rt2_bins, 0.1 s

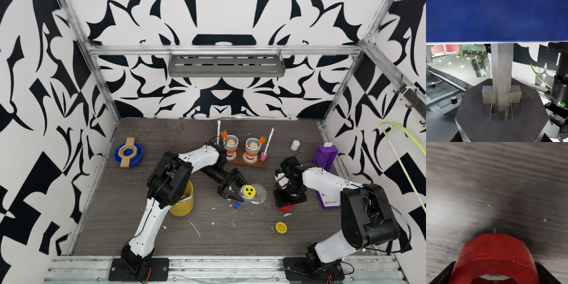R 237 -252 22, 2 0 -100, 22 -98 0, 64. L 210 -68 157, -63 -77 -6, 77 -63 1, 48. Camera -151 59 883, 64 -1 -77, -1 -100 1

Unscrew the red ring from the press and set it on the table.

0 128 128 128 128 128 128 108 128 128 128 128 128 128 241
